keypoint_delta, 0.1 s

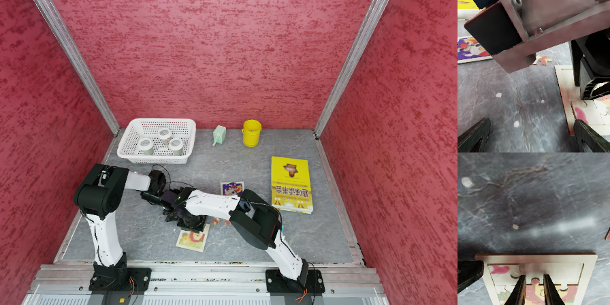R -130 850 297, -1 100 0, 98 1 -21, 18. L -168 851 378, 89 40 -20, -22 0 -98, 93. Camera 866, 1 78 63, 100 -1 0

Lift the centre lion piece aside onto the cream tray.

R501505500508501497499500499 L499506500493513496497509504
